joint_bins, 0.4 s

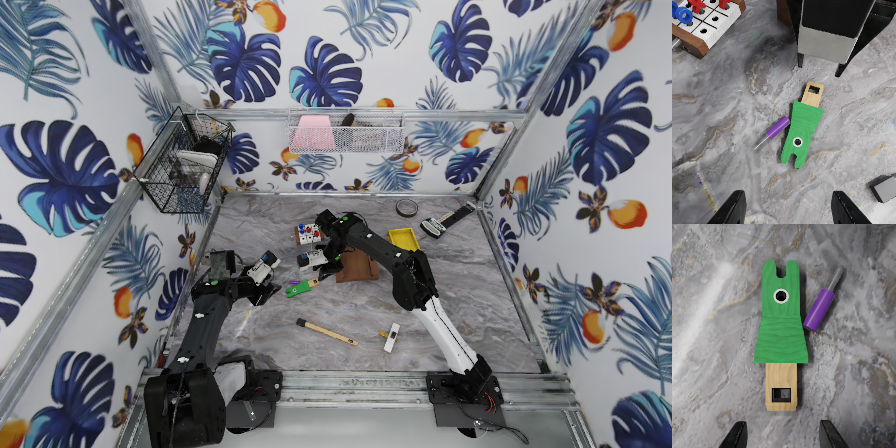R joints 43 148 138 -71 -28 -71, 336 116 56, -23 45 -87, 90 44 -1, 42. L joints 10 61 38 -37 36 45, 260 251 131, 50 -50 -71, -71 -70 0, 50. Camera -137 54 907, 63 0 -78, 1 -100 0

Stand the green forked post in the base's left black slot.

132 132 119 142 130 131 115 128 128 128 128 128 128 135
